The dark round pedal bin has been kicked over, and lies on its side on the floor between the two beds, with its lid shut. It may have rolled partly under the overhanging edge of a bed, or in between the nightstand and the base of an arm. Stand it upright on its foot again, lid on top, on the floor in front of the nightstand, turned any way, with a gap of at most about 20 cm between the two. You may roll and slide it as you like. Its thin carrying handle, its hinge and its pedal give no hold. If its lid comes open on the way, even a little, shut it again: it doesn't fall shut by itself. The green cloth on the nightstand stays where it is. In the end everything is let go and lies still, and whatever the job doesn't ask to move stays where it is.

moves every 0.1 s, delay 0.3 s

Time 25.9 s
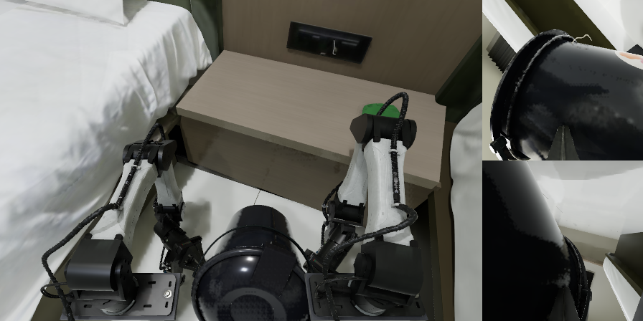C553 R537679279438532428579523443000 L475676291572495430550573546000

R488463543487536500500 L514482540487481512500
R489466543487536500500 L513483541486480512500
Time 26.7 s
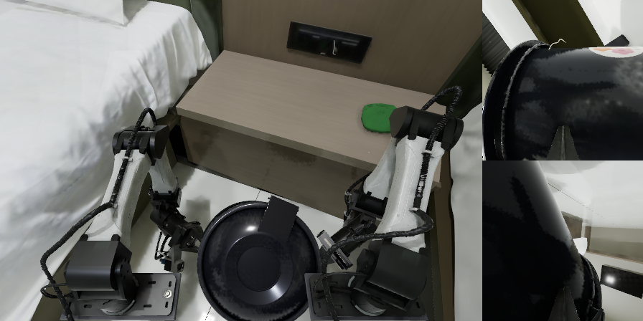C553 R539672294418534454551505414000 L478672305582502443529584546000

R498485538493531501500 L514494539486484508500
R499489538494531501500 L514495538485484508500
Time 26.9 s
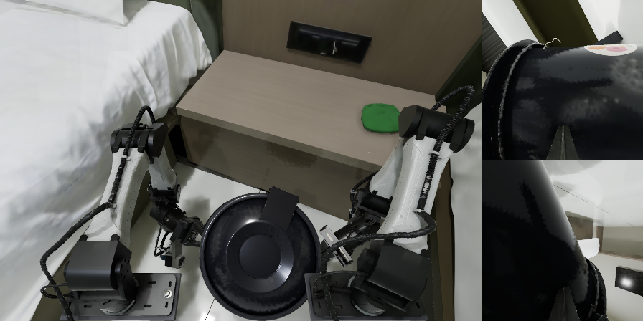C553 R540671298414535463540501408000 L479672310585504447524586545000

R501493539495531501500 L514497537484485508500
R502497539497532502500 L515499537483485507500
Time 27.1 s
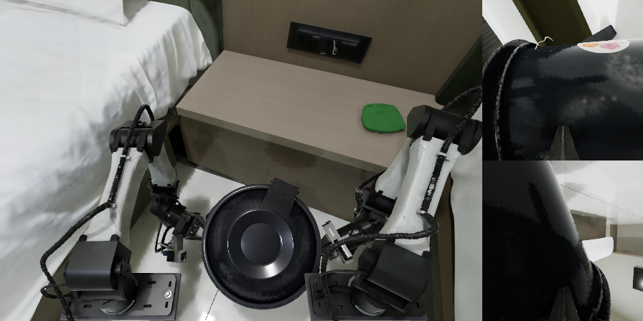C553 R540671302411535471530497405000 L480672315588506452518589543000

R503500539498531502500 L515501537483486506500
R505502539499530502500 L515503535482486505500
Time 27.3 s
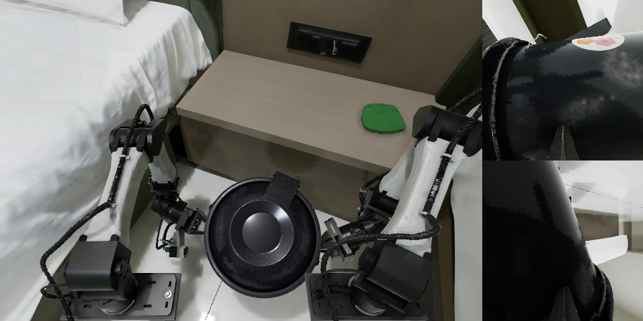C553 R541671306409536480519493402000 L481673320590507457512591540000

R508505538499529502500 L514506534481486505500
R512508533503522499500 L508505525483487503500
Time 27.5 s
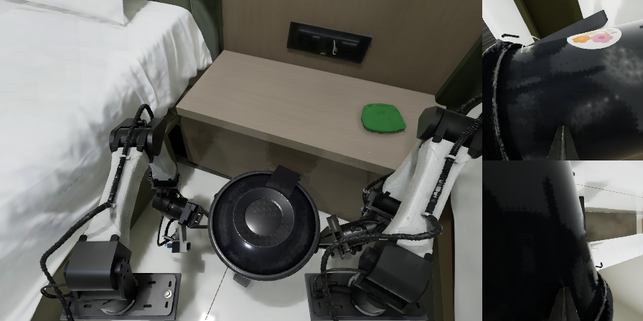C553 R541672310407536491506491401000 L483673325592507462507593536000

R515510527506515496500 L503504515486488502500
R513504518505510496500 L500500506491496502500
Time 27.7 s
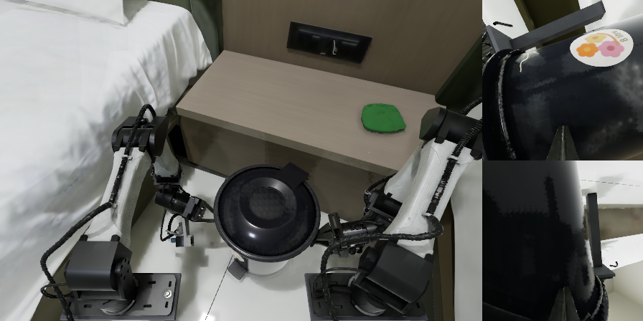C553 R541673314407536500495488401000 L484674331593509466504594534000

R513498513504507496500 L499497501496503503500
R513496509503505496500 L498498499501509504500
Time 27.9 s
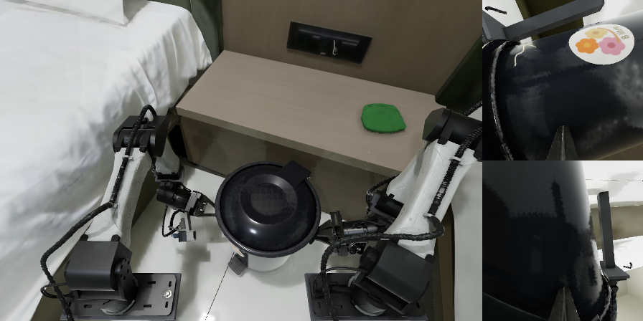C553 R543674317407537506488488401000 L485675333594509468501596529000

R513495506502502495500 L496498498505514505500
R515496505502500493500 L494498500508516506500
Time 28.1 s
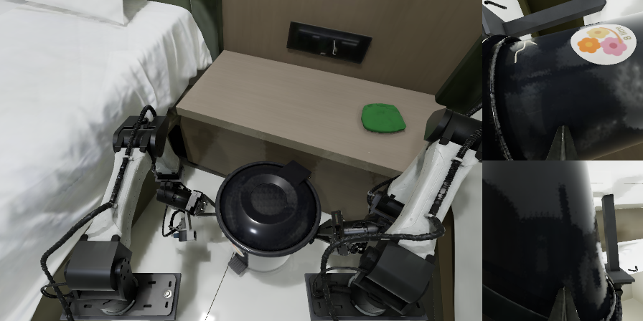C553 R544675317408538508486488402000 L485675333594509468500596527000

R515496503501499492500 L493498502510518507500
R516496501500498492500 L492499503511518508500
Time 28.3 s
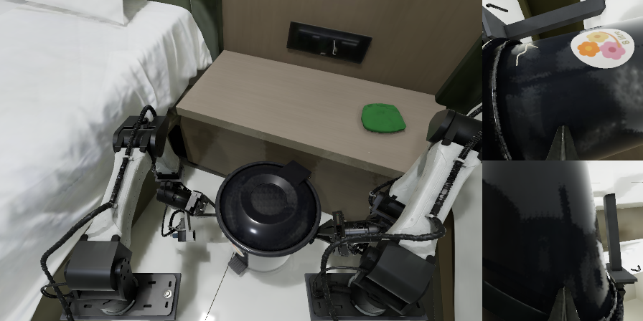C553 R545675317408539509485488402000 L484675332593510464500596528000

R515496499499498492500 L491501504512518508500
R515495497498497491500 L489502505513519509500
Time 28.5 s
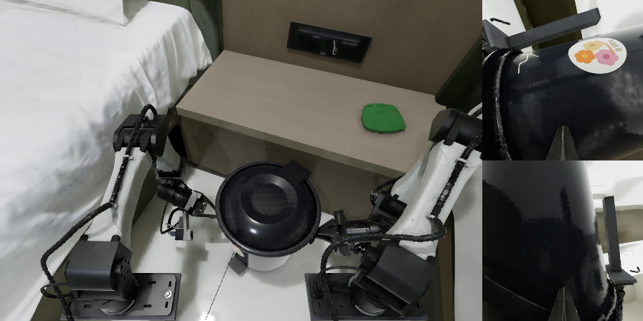C553 R546675317409541508486488402000 L483675331589514456501595532000

R516493496497497491500 L488504506513519509500
R517491495497496490500 L486503507514520510500
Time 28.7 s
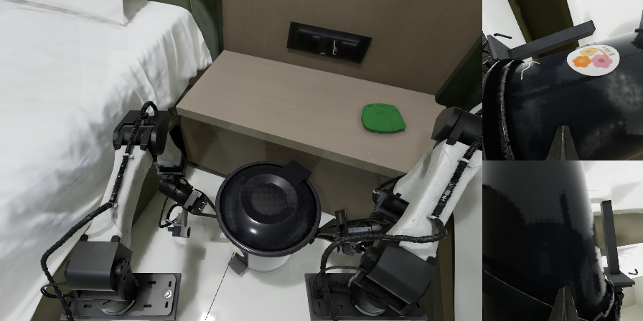C553 R547675317410544506488488402000 L482675330584519449501593536000

R518490493496495490500 L485503508514520511500
R519485489494494489500 L484500508513521512500
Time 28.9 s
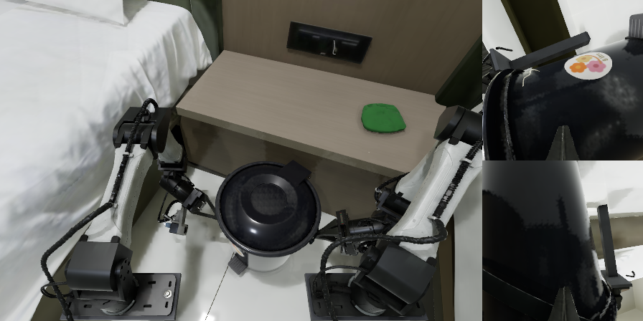C553 R549675316412548503490486401000 L480676330578525442501591541000

R520481486492493487500 L483499509513521512500
R521472483492492486540 L482495511512520512540
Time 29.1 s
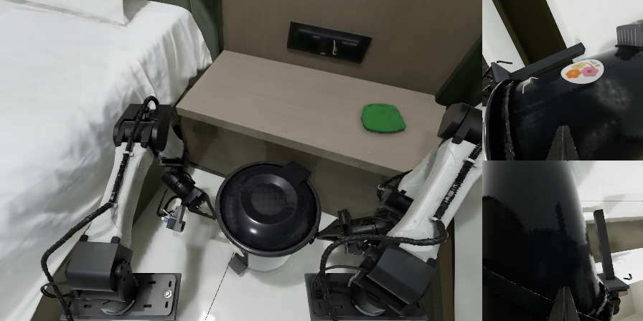C553 R551675315414552500492485401000 L478676329570531436502589546000

R520468483492493486540 L481492512511518512540
R517469484493494488532 L483492513510514511532
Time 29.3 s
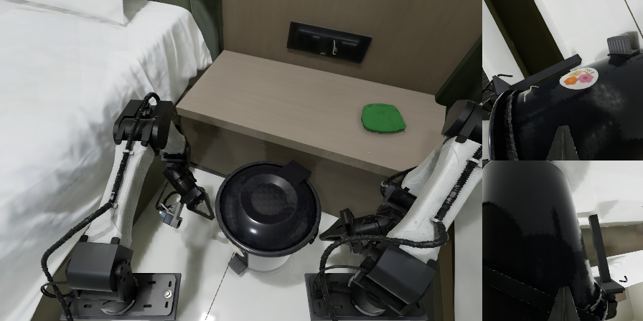C553 R553673313418556494495483402000 L476676329561538431503587550000

R514472487494497490508 L486490513508510509508
R510476489496498492500 L489490512506507508500
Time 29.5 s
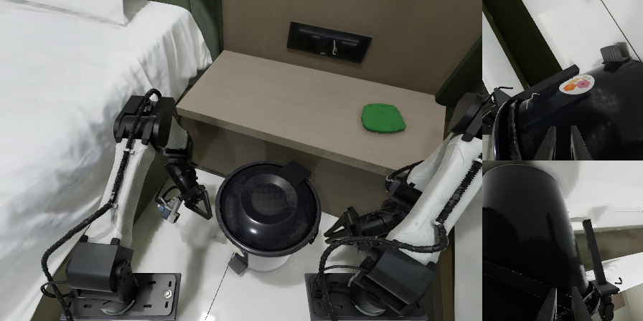C553 R555669312422562489498481402039 L474675330553544427504584554039

R509478492497499493500 L492491510505505506500
R508480495499500494500 L494491510504504505500
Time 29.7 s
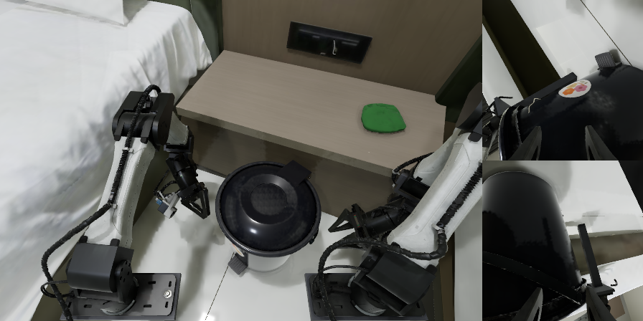C553 R557665310426566486500478402047 L471674331546548426505582557047

R508483497499500495500 L495490509503503505500
R507485498500501495500 L496490509503502504500
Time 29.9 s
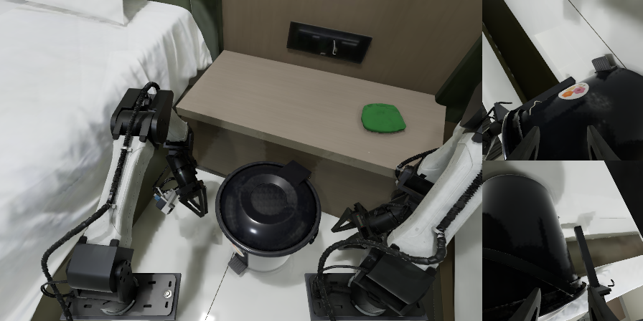C553 R558662309428568484500477403047 L470674331543551425504581558047

R507486498500501495500 L497489510503502504500
R507486498500501496500 L497488510503502504500
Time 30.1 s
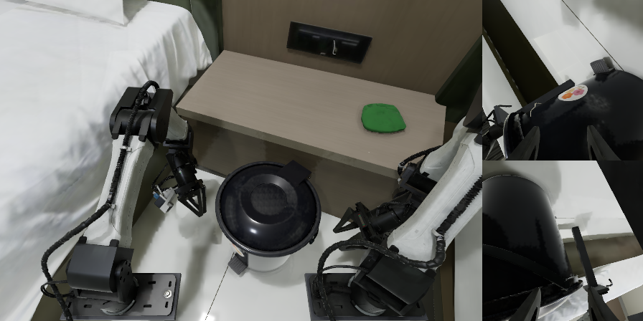C553 R558660308429569482501476403047 L469674331541552425504581559047

R507486498500501496500 L497488510503502504500
R506489499500501496500 L499488509502501503500
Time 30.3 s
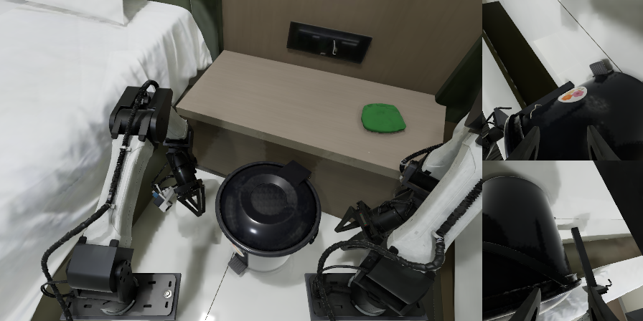C553 R559658308431570482501476403047 L468674332539553425504580559047

R506491499501501497500 L500489508502500503500
R505493499501501497500 L501490507
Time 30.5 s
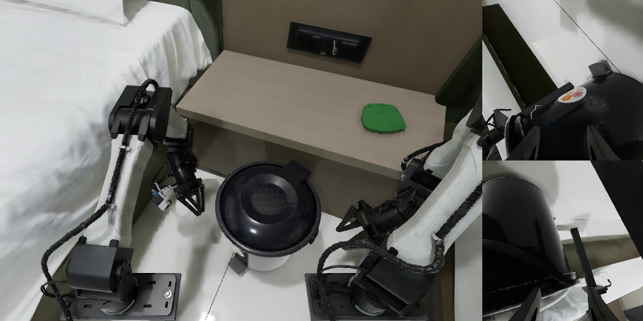C553 R559657307431570481501475403047 L468673332538554425505580560047

R504494499 L501490507
R504494500 L501490507
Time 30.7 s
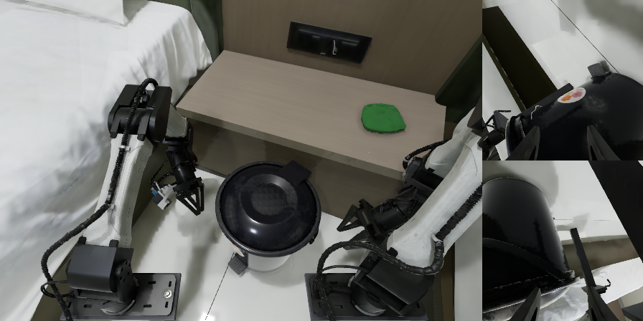C553 R559656307432571481501475403047 L468673332537555425505580560047

R505495501501502498500 L501491505
R504496501 L500494503
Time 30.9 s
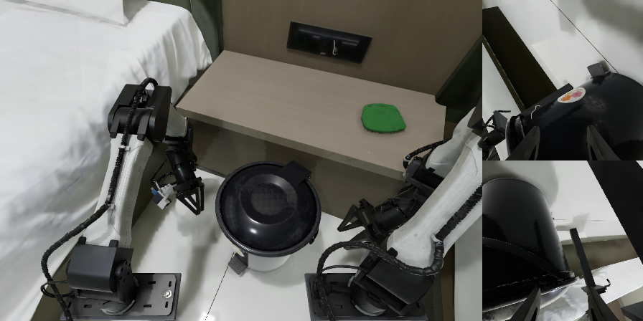C553 R559656307432571481501475403047 L468673333537555425504579561047

R503498500 L500497501
hold
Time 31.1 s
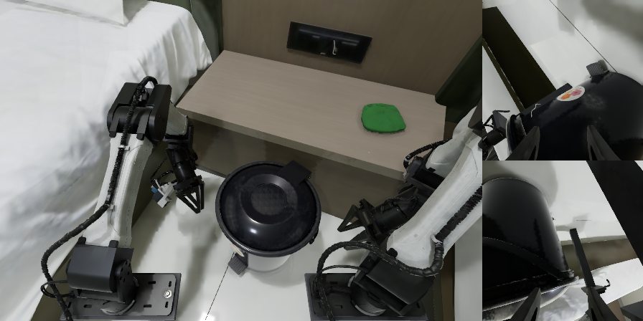C553 R560655307433572482500476403047 L468671334537557426503579562047

hold
hold
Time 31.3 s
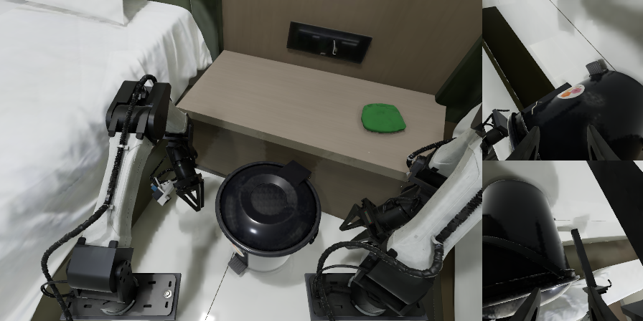C553 R560655307433572483499476403047 L468671334536557426503579562047

hold
hold
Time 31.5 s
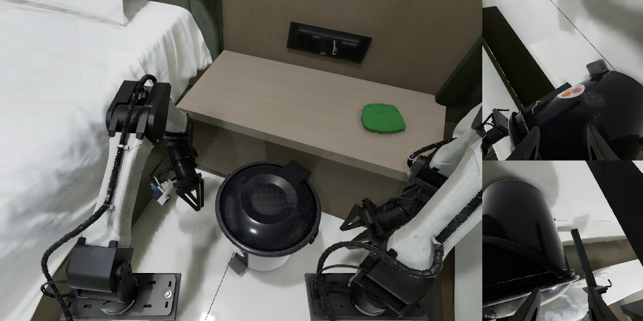C553 R560655307433572482499476403047 L468670334536557426502579561047

hold
hold
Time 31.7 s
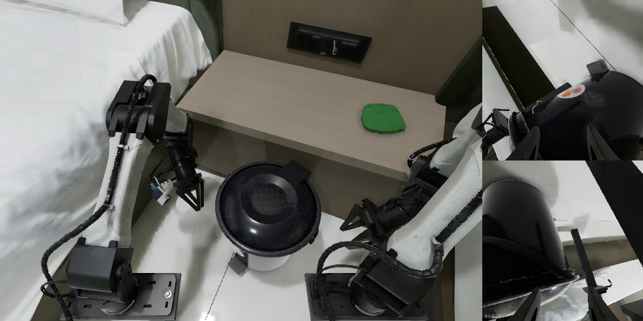C553 R560655307433572483499476403047 L468670334536557426502579561047

hold
hold
